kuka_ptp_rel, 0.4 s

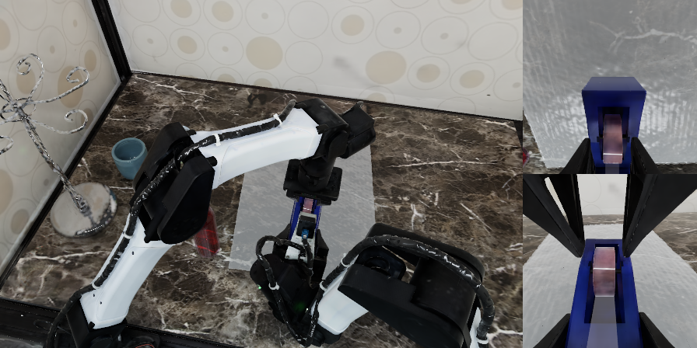R joints 68 122 41 47 65 33, 281 -15 41, 97 -2 -24, -3 -100 -3, 58. L joints -48 131 117 -72 -7 -44, 335 -15 92, 14 2 -99, -4 -100 -3, 39. Camera -117 0 754, 60 11 -80, 19 -98 1

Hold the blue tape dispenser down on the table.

R: PTP_REL {A1 0.00, A2 -0.05, A3 0.00, A4 -0.09, A5 0.04, A6 0.01}
R: GRIP(18.2)
L: PTP_REL {A1 -0.03, A2 0.04, A3 -1.07, A4 1.12, A5 -0.09, A6 -0.02}
L: GRIP(37.7)
